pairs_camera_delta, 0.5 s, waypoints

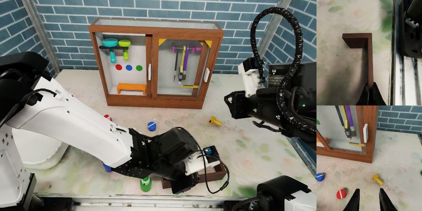R 222 -21 488, -17 -22 96, 98 -10 15, 29. L 111 210 478, 68 46 58, 16 67 -72, 8. Camera 522, 3 -74 -68

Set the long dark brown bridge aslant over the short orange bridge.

R: position x=+0 y=+0 z=+0 rotation rx=+0.0 ry=+0.0 rz=+0.0 grip=+1 | L: position x=-2 y=-26 z=-22 rotation rx=-0.5 ry=-0.4 rz=-0.1 grip=-8
